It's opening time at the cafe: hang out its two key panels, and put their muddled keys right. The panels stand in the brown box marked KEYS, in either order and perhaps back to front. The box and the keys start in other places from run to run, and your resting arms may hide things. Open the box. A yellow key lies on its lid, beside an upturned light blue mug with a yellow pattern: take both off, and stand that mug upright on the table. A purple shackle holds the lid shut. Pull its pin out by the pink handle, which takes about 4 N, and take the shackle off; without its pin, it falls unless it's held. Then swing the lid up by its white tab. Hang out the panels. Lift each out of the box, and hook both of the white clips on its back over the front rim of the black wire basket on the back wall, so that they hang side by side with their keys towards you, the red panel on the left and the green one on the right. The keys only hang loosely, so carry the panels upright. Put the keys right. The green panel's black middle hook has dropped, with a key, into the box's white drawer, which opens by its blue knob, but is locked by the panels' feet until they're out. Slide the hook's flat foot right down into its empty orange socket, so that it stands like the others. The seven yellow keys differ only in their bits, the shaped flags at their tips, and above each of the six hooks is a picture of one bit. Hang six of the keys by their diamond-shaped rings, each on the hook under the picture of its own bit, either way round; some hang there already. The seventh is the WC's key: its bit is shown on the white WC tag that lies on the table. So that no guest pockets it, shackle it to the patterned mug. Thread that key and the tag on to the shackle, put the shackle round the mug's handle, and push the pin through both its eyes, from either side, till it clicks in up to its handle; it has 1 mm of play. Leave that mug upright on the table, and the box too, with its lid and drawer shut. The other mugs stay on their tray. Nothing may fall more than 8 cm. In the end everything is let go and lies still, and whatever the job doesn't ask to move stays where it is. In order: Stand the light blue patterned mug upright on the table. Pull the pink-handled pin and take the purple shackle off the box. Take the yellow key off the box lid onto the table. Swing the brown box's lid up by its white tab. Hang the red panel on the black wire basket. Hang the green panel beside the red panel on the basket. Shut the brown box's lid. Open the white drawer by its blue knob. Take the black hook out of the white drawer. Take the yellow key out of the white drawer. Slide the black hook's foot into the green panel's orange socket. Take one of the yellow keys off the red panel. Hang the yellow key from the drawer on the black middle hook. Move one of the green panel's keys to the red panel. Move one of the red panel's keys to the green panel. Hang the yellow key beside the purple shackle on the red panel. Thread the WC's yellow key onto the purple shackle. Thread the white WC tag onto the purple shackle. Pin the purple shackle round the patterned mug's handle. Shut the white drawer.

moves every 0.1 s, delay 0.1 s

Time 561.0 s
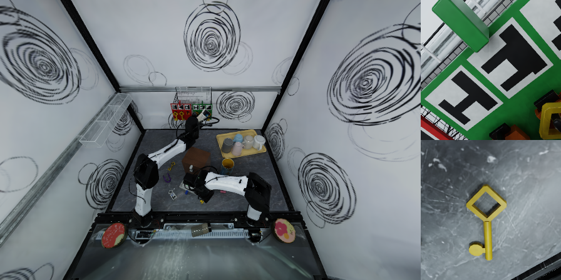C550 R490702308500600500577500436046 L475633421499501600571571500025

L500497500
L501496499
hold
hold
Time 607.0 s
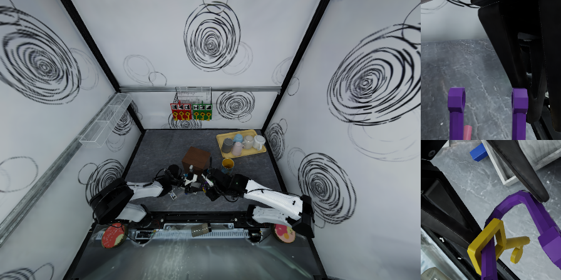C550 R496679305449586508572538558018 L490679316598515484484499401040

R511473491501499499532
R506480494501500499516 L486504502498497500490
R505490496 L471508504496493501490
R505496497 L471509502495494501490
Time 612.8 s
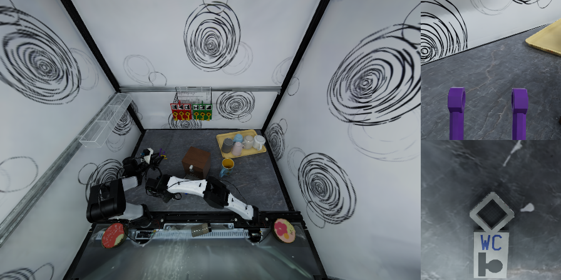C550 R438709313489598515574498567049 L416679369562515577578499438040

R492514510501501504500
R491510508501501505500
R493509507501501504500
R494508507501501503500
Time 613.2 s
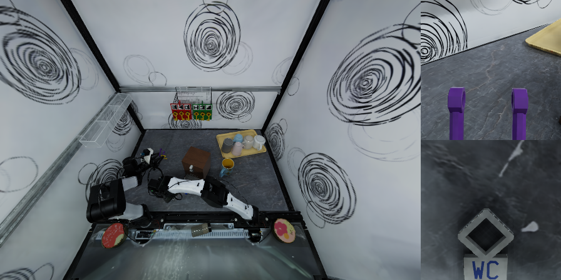C550 R438715315488598515574499567049 L416679369562515577578499438040

R494504507501501503500
R495505506
R496506506
R497507505
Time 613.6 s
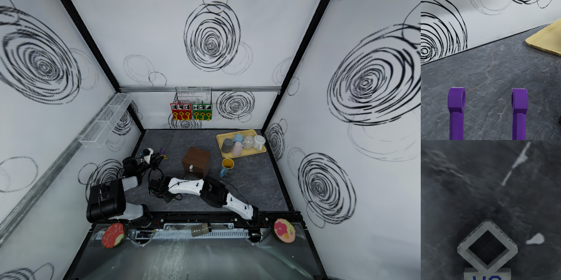C550 R437717315487598515575499567049 L416679369562515577578499438040

R497507505
R497504505
R496501505
R497500505
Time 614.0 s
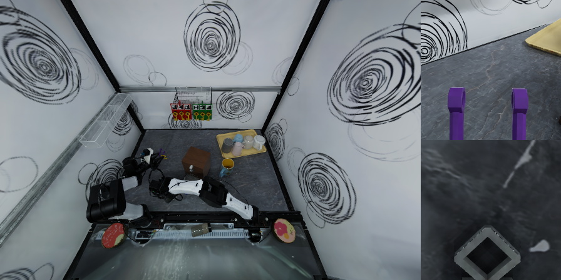C550 R437719315488598515574499567049 L416679369562515577578499438040

R497500505
R497500505
R497500505
R497500505
R497500505
R497493504
R497487502
R497487502
R497487502
R496487502
R496487502
R496487502
R495487502
R495488502501500503500
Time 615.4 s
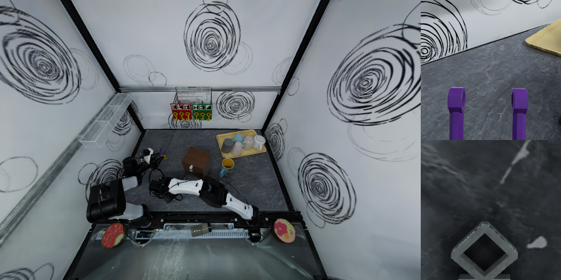C550 R438719315489598515574498567049 L416679369562515577578499438040

R495489502501500503500
R497492502
R497492501
R497493501
R498493501
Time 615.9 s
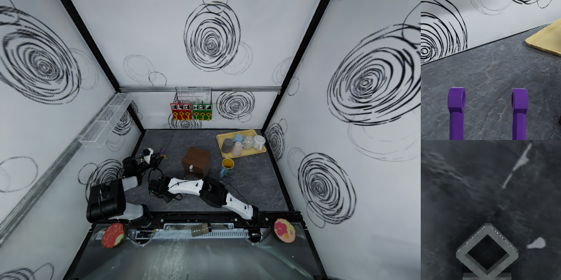C550 R437717315488598516574499567049 L416679369562515577578499438040

R499495501
R499495501
R499495501
R499496501
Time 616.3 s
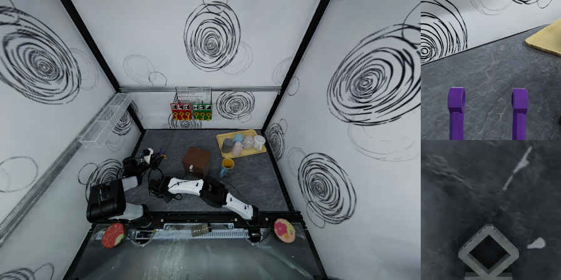C550 R437717315487598516574499567049 L416679369562515577578499438040

R500498500
hold
hold
hold
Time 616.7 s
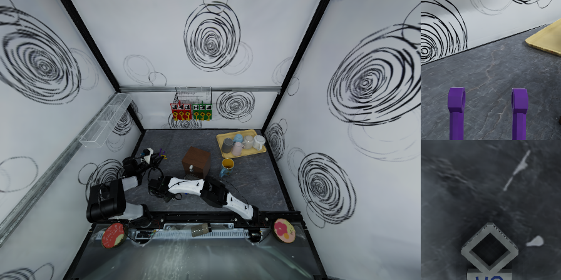C550 R436716316486598516574500567049 L416679369562515577578499438040

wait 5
R500504501
R500507503
R501508503
R501511503499501499500
R502514502
R501514501
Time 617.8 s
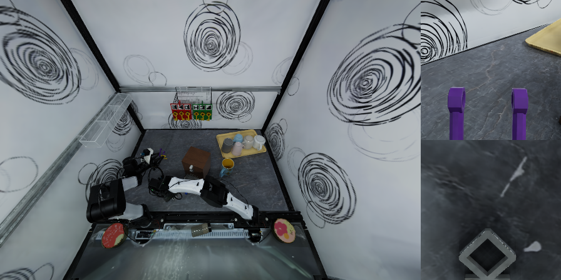C550 R436716317485598516575500566049 L416679369562515577578499438040

R501514500
R502514499
R503514498
R504514498
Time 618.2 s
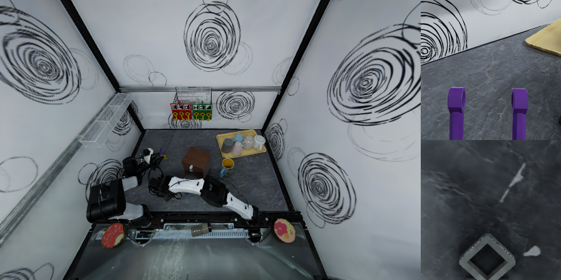C550 R435716317484597517575501566049 L416679369562515577578499438040

R504514498
R503513498
R502510499
R501509499
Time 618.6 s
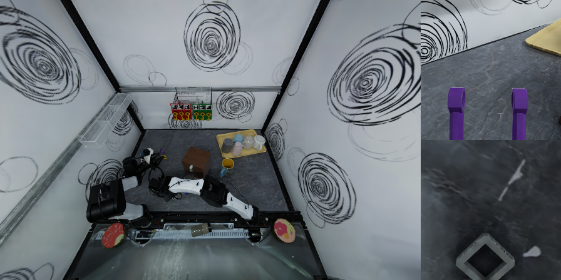C550 R436717317485598516575500566049 L416679369562515577578499438040

R501507499
R500503499
hold
hold
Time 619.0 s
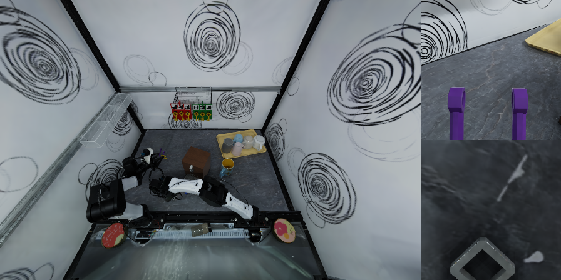C550 R436719317487598516575500566049 L416679369562515577578499438040

R500500499500500501469
R500500499500500501469
R501500499500500500484
R501500499500500500492
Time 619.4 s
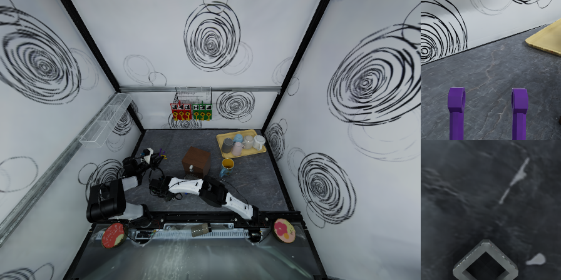C550 R436719317486598516575500566027 L416679369562515577578499438040

R501500499500500500492
R501500499500500500492
R502487499
R502473499
R507460500500495500490
R510447502500491502490
R516439504501484506490 L505504487499504498490
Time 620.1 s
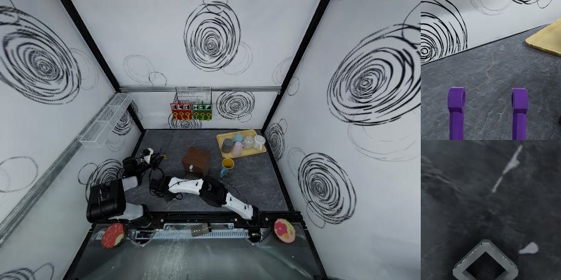C550 R439717316490598515573498568027 L416679369562515577578499438040

R521433506501479509490 L510507474497507496490
R517445503501482508490 L511508473497507496490
R511454502502482509490 L515511465496510495490
R511464499502481508490 L516513460494511494490
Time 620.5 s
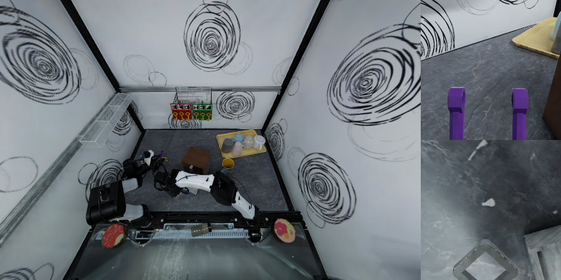C550 R445704319483598513564501577027 L419680365566514573574497433040

R517467498502480507490 L518516454492513493490
R517459500502480509490 L521517450492515493490
R515454502503479512490 L523518449492516492490
R515455501504479512490 L524520448491516491490
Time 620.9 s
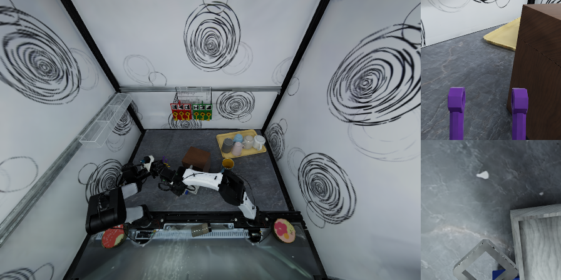C550 R454698319479597509548503588027 L424682352576513564565492424040

R517458499504479512490 L527519448491517491490
R518460498505479511490 L529517450492519491490
R518463498505479511490 L530516452492519491490
R521462498505478512490 L536516454491520492490
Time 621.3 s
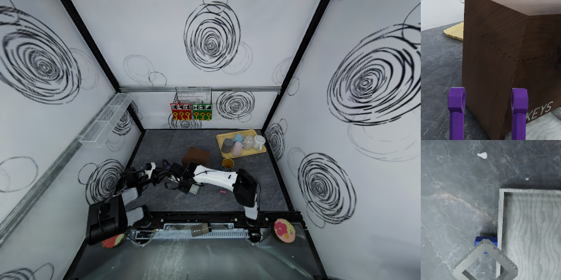C550 R462690320471595507532502595027 L431685341585511551552487416040

R523462499506477512490 L542515455491522494490
R519465498506479511490 L536511462492519495490
R519467499506479511490 L535509468493517498490
R521470499506478511490 L537509470494517500490
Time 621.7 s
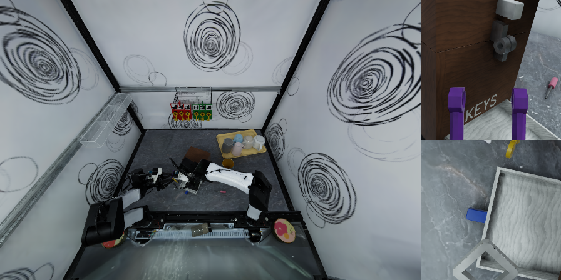C550 R470683320463593506515500599027 L443687332594511532533483407040

R522474500506480510490 L536509473494516502490
R522473500507480511490 L534506479496512503490
R521474499507479511490 L534504483498510504490
R523476500507479511490 L536502484499510504490
